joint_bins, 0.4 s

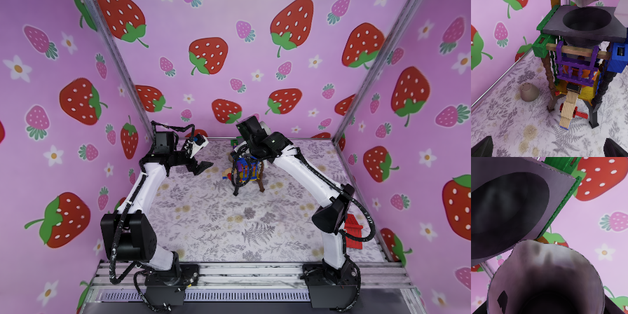R joints 44 116 128 -55 41 -98, 446 -29 334, 85 -9 -51, 46 59 67, 70. L joints 0 86 76 -33 44 45, 396 186 267, 51 -71 -49, -85 -50 -15, 94. Camera -124 55 882, 64 0 -77, 0 -100 -1

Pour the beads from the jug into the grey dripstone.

121 129 136 119 110 138 79 128 128 128 128 128 128 255
